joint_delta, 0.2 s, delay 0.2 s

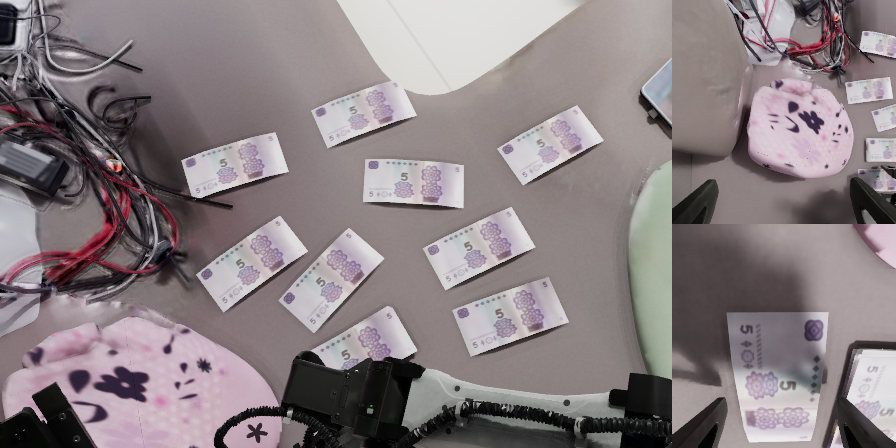R joints 45 83 43 -48 0 -46, 157 -40 27, 3 3 -100, 100 2 3, 80. L joints 13 78 99 -83 7 11, 283 245 305, 48 -2 -88, 1 -100 2, 94. Camera 113 32 950, 29 -17 -94, -50 -87 0

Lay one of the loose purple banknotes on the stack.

R499552497502499499500
